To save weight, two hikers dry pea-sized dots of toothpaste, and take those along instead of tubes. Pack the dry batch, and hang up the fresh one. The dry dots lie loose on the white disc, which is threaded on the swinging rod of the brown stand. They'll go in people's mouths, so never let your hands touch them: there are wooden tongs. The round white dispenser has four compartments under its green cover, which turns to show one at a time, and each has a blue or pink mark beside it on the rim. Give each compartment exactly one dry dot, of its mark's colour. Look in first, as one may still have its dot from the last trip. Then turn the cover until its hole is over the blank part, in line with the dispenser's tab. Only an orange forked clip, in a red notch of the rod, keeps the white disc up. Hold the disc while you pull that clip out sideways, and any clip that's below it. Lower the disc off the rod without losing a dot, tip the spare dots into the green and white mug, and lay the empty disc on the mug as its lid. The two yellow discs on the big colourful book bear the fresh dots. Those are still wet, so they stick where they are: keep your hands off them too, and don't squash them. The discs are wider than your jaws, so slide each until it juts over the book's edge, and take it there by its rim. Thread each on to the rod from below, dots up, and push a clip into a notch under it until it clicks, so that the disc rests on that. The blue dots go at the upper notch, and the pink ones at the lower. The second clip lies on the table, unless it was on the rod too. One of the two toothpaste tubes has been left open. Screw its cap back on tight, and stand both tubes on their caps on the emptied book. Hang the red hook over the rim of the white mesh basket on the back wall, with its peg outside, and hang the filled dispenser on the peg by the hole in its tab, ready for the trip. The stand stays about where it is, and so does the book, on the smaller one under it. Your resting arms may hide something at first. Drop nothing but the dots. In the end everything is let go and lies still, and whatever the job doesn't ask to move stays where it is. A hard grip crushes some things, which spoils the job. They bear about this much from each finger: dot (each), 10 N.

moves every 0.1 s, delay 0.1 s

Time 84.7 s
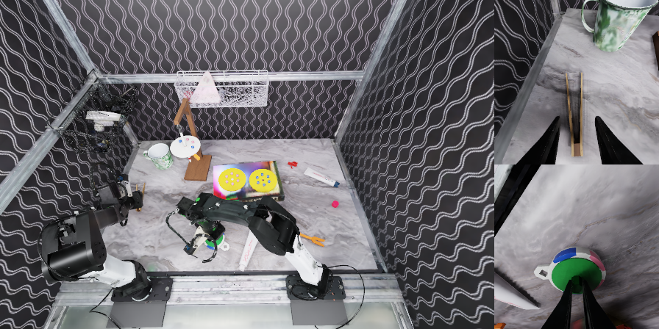C551 R461704325502600503424500565015 L370696370484566573598500521045

R497502502500499501515
R497501502500500501515
R498500501500500500510
R499497500
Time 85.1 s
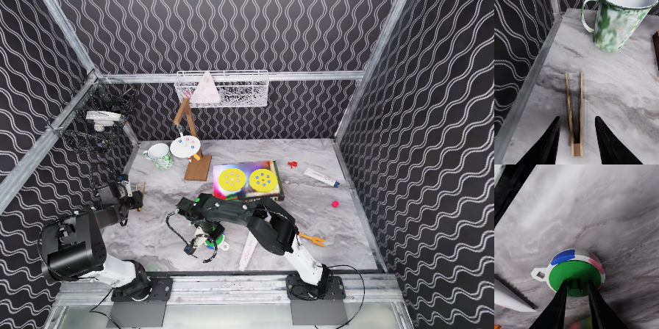C551 R460706326502600503423500563030 L370696370484566573598500521045

R499497500
R499497500
R502488503498500503500
R505480505495500504500
R506475505494500505500
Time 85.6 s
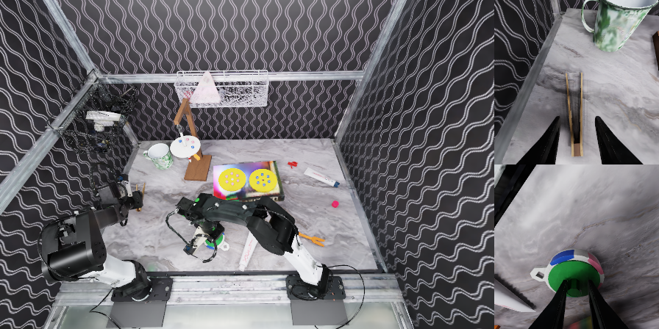C551 R460705326502600502422500563030 L370696370484566573598500521045

R506473505495501506500
R506473504494500507500
R505473502494499508500
R505474502494499508500
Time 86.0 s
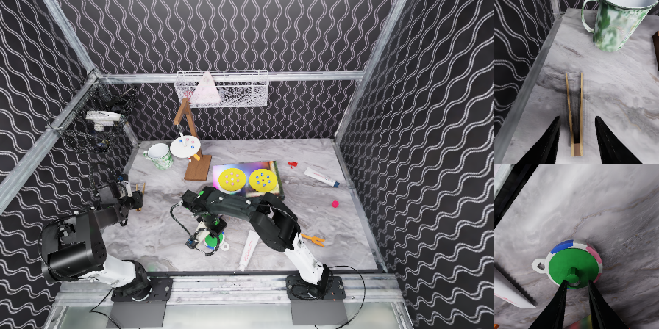C551 R462703329499600496423502564030 L370696370484566573598500521045

R505475502494499508500
R505476501495499508500
R504476501495499508500
R505476501495500508500
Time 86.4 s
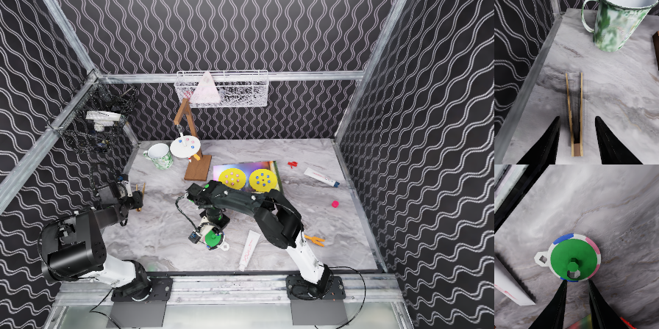C551 R463701331494599491423501564030 L370696370484566573598500521045

R504479499496500506500
R503481497497500505500
R502482495498499504500
R501482495499500503500
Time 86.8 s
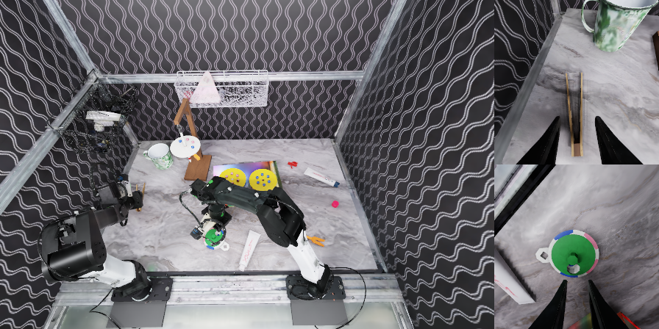C551 R464700332491599487423501564030 L370696370484566573598500521045

R501483496500500503500
R501483497500500503500
R500484498500500503500
R501490498
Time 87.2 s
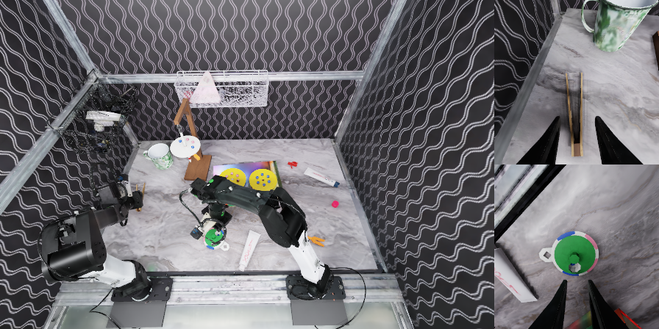C551 R464697331490599487423500563030 L370696370484566573598500521045

R500497499
hold
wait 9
R496506494506501495510
R492511488512501490510
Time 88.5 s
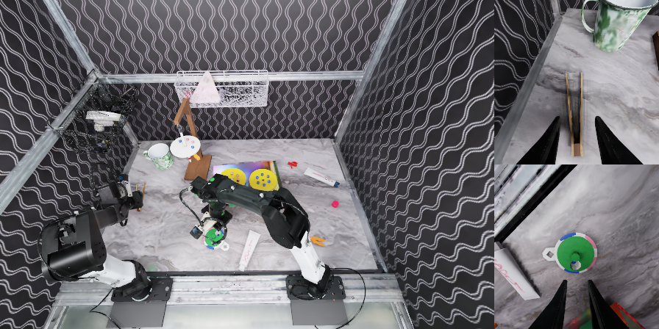C551 R465695331488598487423499563032 L370696370484566573598500521045

R490517486515502487506
R489522485515501487500
R494528495511503490500
R500532504508504493500
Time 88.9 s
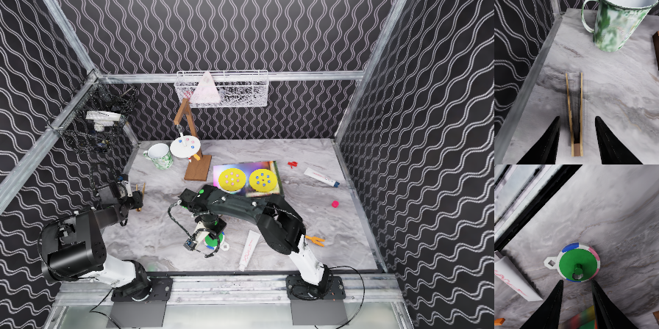C551 R461697324497600497421500561040 L370696370484566573598500521045

R502525507506504496500
R503519505504503497500
R503514503503502497500
R503512502502502497500
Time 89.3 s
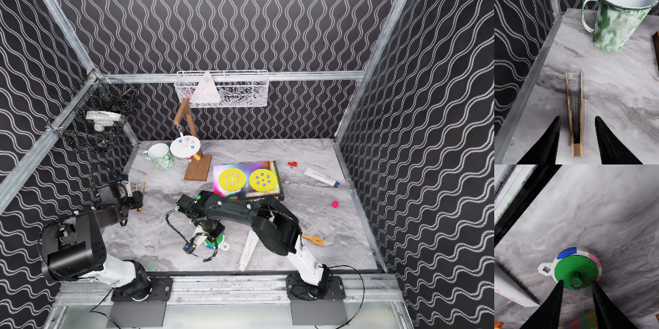C551 R460701325499600501422499563040 L370696370484566573598500521045

R504513502502502496495
R505513501502501496495
R505512501501501497492
R504507500501501498492
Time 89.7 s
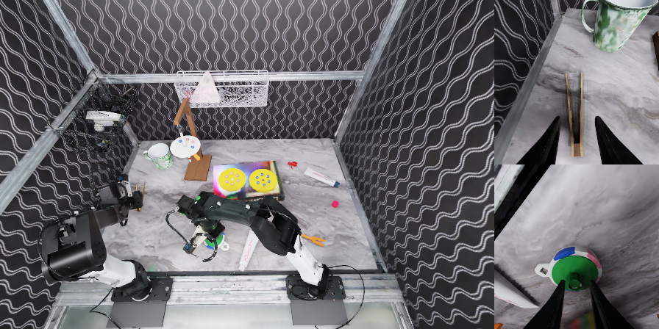C551 R461703326500600502423499564035 L370696370484566573598500521045

R501502501501500499492
R499500500501500500492
R499499500500500500492
R499499500500500500492
